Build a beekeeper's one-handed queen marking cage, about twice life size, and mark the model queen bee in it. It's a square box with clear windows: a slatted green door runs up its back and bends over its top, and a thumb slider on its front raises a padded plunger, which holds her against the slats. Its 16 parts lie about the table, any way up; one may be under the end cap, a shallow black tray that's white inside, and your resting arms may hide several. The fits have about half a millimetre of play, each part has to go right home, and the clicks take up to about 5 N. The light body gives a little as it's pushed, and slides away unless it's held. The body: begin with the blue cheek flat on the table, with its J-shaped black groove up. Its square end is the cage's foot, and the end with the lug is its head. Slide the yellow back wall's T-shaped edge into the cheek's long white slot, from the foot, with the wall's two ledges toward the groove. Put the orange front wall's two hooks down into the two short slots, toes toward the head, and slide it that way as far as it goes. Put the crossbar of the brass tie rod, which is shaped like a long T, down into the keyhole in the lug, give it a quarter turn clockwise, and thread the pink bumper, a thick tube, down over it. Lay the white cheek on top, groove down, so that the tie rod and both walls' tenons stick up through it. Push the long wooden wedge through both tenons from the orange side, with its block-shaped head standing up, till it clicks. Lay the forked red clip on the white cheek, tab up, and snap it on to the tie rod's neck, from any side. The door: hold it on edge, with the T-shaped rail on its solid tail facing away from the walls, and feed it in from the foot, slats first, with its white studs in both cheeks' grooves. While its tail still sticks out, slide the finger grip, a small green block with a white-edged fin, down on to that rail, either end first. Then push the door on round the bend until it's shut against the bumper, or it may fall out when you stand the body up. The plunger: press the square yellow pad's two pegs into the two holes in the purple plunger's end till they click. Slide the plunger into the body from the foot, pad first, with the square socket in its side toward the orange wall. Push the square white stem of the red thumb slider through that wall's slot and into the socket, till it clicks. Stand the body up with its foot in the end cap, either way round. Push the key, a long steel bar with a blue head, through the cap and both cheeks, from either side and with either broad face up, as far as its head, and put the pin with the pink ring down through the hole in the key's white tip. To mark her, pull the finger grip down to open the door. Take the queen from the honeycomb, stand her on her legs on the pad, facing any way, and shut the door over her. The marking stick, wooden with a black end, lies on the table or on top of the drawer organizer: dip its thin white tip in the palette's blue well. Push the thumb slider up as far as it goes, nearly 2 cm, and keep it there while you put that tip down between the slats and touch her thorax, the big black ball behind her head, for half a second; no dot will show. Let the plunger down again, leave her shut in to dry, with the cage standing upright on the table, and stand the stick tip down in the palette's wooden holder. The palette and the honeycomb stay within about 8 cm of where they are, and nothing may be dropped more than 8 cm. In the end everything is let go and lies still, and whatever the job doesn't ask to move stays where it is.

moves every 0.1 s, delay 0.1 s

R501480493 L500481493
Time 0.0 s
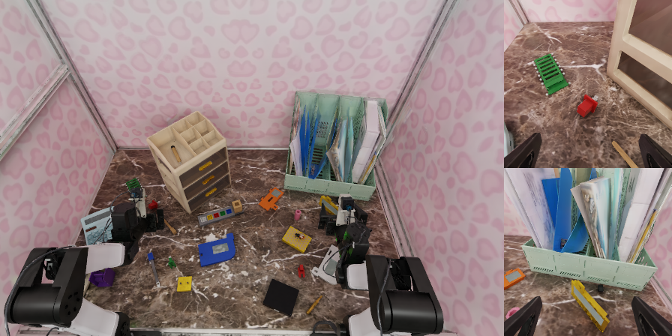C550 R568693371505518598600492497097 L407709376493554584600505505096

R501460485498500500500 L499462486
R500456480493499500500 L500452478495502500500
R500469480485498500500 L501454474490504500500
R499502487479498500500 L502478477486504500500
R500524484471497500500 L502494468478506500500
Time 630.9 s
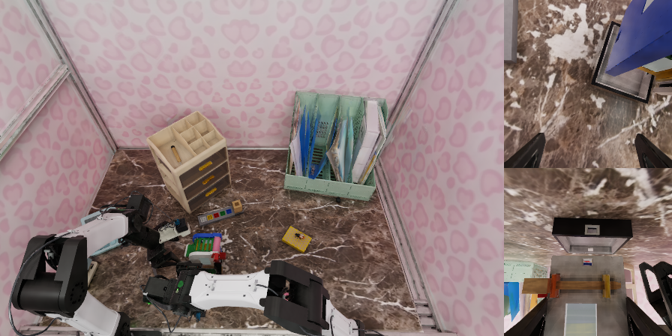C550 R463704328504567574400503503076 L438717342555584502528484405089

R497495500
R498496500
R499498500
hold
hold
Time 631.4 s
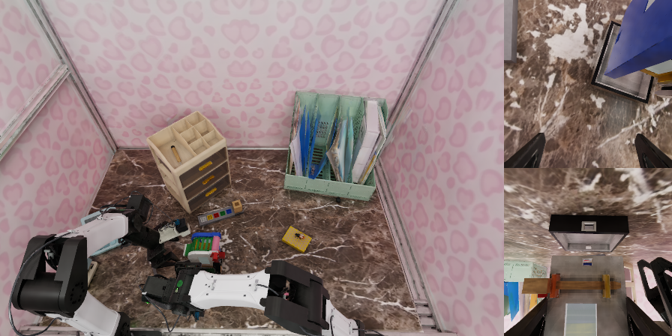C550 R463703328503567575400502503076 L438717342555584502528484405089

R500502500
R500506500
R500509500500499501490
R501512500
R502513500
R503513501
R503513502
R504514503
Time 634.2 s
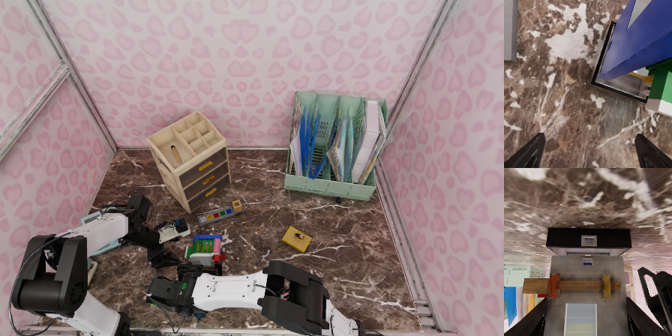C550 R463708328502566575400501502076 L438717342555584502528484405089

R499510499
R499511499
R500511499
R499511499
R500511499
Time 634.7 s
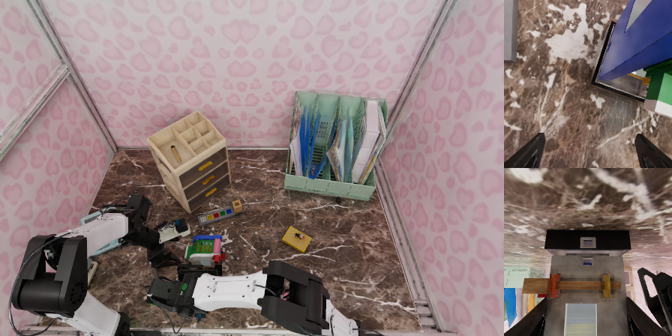C550 R463708328501566575400500502076 L438717342555584502528484405089

R500511499
R500511499
R500510499
R500509499
R500505499
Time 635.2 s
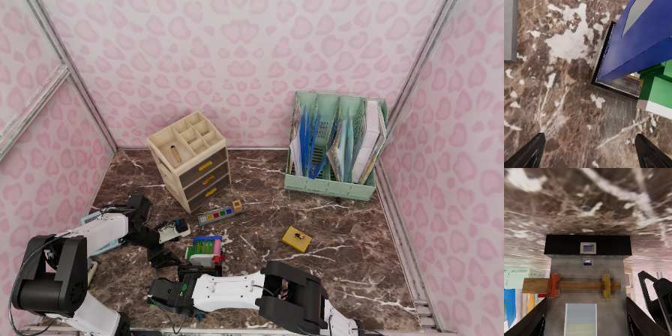C550 R463710328501566575400500502076 L438717342555584502528484405089

R500504499
R500504499
R500504500
R500502499
hold
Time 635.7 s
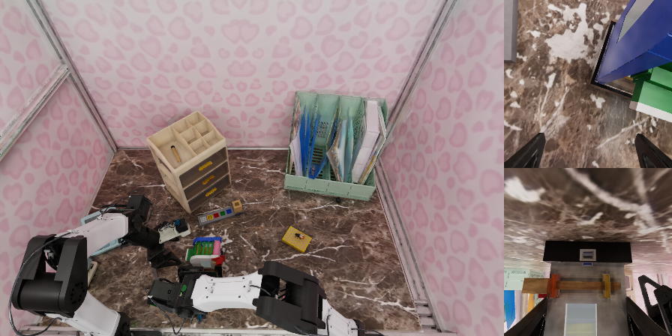C550 R463712328502566575400501502076 L438717342555584502528484405089

R500496500
R500496500
R500498500
R500501500
R500503500
R500506500
R501508498498501499490
R502509497497501498490
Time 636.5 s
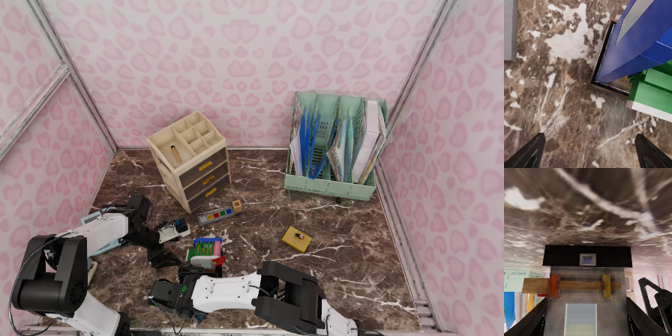C550 R463713328502566575400501502076 L438717342555584502528484405089

R503512496496500498490
R502514495495500497490
R503517494494499497490
R504518494494499496490
R504518494494499496490
R504518494494499497490
R504517494494499497490
R504517494494499497490
R504517493494499496490
R504517493494499496490
R504517494494499497490
R504516494494500497490
R504515494495500497490
R504515494495500497490
R501506498498500499490
R499496501501500501490
R499496501501500501521
R499497501501500501521
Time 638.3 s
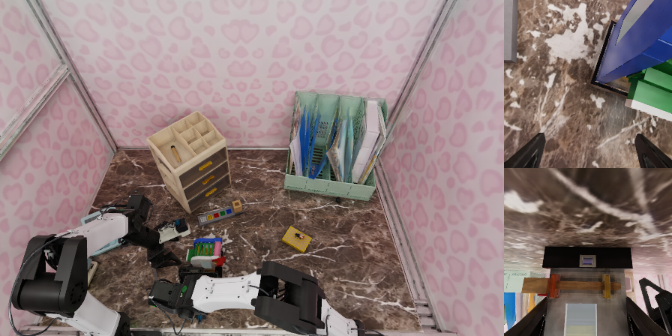C550 R463713328502567574400501502079 L438717342555584502528484405089

R499497501502501501515
R499494503
R499492503503501501500
R498490503503501502500
R498490503503501502500
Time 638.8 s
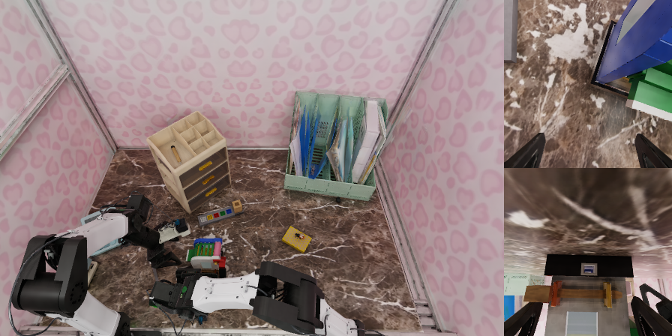C550 R463715327502568573400502502096 L438717342555584502528484405089

R498490503503501502500
R498490503503500502500
R498491503503500502500
R497492502
R497493501
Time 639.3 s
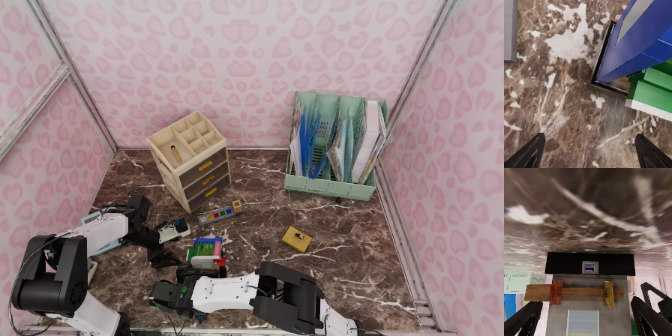C550 R463714328503567574400502502096 L438717342555584502528484405089

R497493501
R497494501
R498494501
R498495500
R498495500
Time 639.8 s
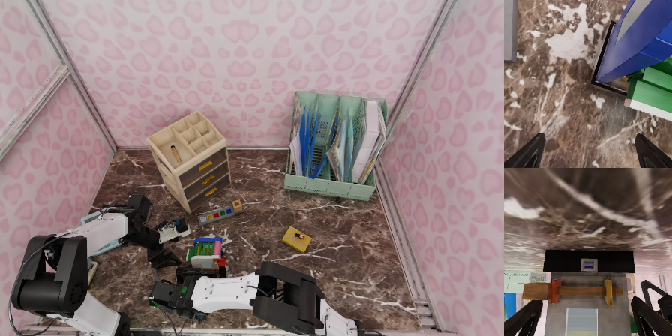C550 R463714328502566575400501503096 L438717342555584502528484405089

R499498500
hold
hold
hold
R500491488 L497499500497495502460
R500481477 L495498499495490503460
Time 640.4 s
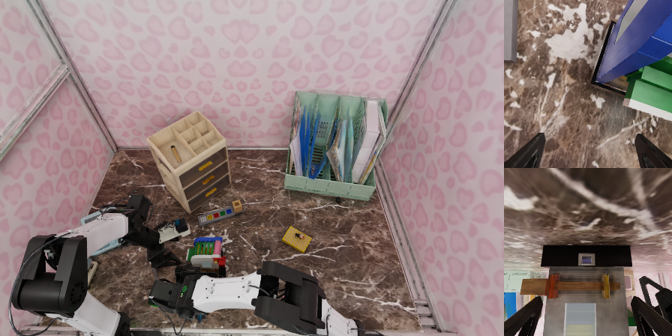C550 R463713328502566575400500503096 L438717342555584502528484405079

R500475471 L493498499494487504460
R502471473497504503500 L491497499492483506477
R507473479494508506500 L489498497489479507487
R512479490491514508500 L487499496487477508500
R513483495489517511500 L487499496487476509500
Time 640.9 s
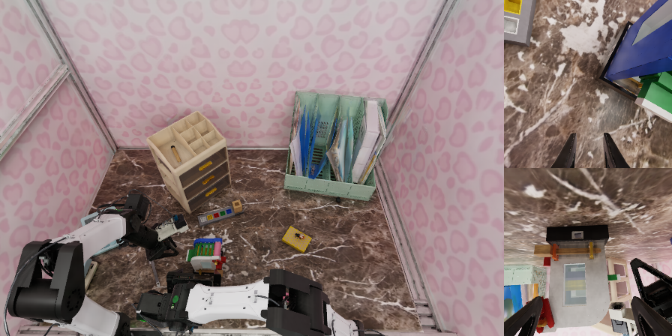C550 R460701320499566575400493505096 L436715342550587504544479413028

R512486497487519513500 L486499496487475509500
R512488498486519514500 L486497498488475509500
R512487498485520515460 L486496499488475509500
R510486497485519516460 L487495500488475509500
R509486496484519517460 L487494501489475510500
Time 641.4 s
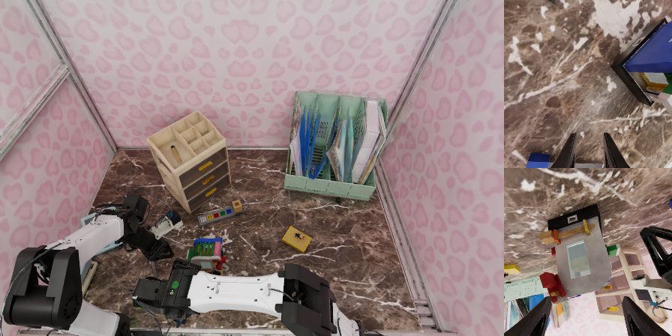C550 R462692321501573568407476526067 L431715340540592503569472434028

R508486495484519517471 L487493501489475510500
R507487494484520517481 L486493501489475510500
R505487494484520517495 L486493501489475510500
R505487494484519517500 L486494500489475510500
R506486494484519517500 L486495499489475510500
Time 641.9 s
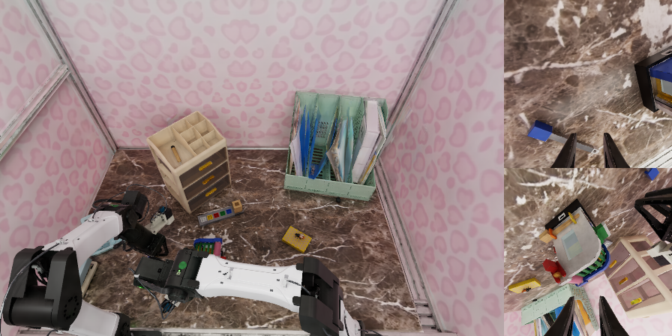C550 R464683322497581559422461549028 L427713340530595501588473462028

R505485494484519517500 L486496498488474510500
R504484494484519518500 L486497498487474510500
R503485494484519518500 L486497498487475510500
R503485494484520518500 L485498497486475511500
R501484494484520519500 L485498496486475511500
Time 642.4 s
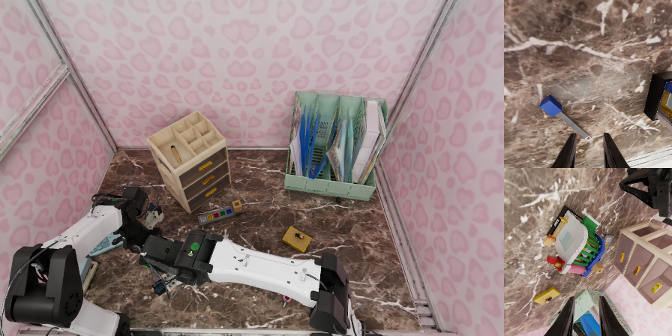C550 R466674323491586550445454570028 L423711339521598496597479493028

R500484494484519519500 L484498496486475511500
R501484494484519519500 L484498495486475511500
R500484494484519519500 L484498495486474511500
R500484495484519518500 L484498494486475511500
R500486495483519518500 L485498494486475510500
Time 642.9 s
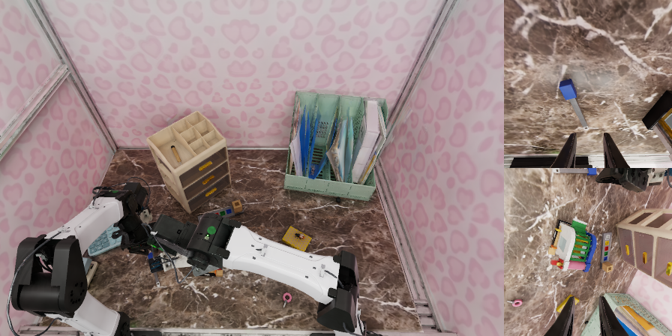C550 R467666323481589543473454585028 L419710339514598487596489524028

R500488496483520517500 L489510492489481509500
R501490496482520516500 L494523490491488507500
R501491497482520515500 L496522491494494505500
R502492498481520515500 L497516494496497504500
R504494499480520514500 L497508501499499504500
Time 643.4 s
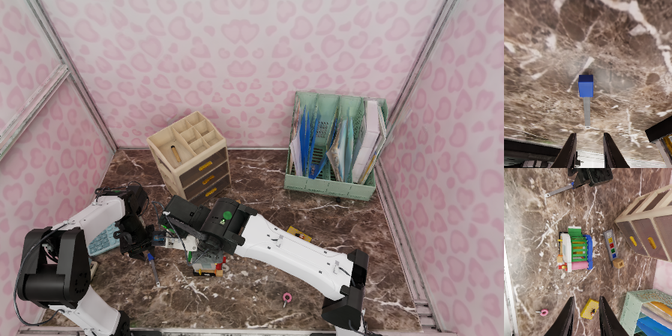C550 R469660325475590536503464593028 L417713336512597479591498542028

R504495499480520513500 L497505502499499504500
R504497499479520512500 L497505500498500504500
R504499499479520511500 L496505500498500503500
R505500499478520510500 L497504500499500503500
R505501499477520510500 L498502500
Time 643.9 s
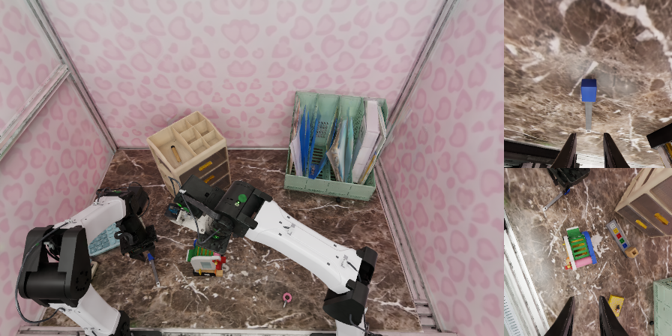C550 R474657329471592527531482593028 L416714336510597478590500544028

R505502499477520510500
R504504499477520510500
R504503499477520509500
R504502499477520510500
R504502499477520510500
